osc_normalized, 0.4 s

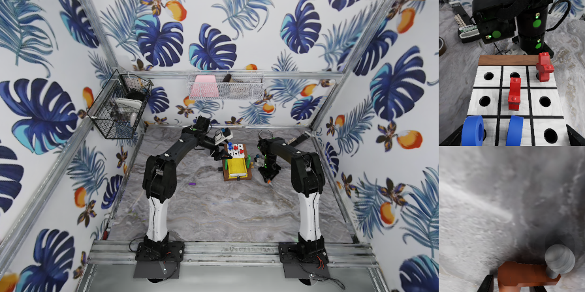R 353 -210 17, -23 -10 -97, 48 -88 -3, 32. L 415 11 189, -1 -86 -50, -99 -5 11, 79. Camera -137 54 907, 63 0 -78, 1 -100 0

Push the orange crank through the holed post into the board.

[0.001, 0.001, 0.000, 0.000, 0.000, 0.000, 0.30, -0.044, -0.073, -0.111, -0.001, 0.008, -0.014, -0.39]
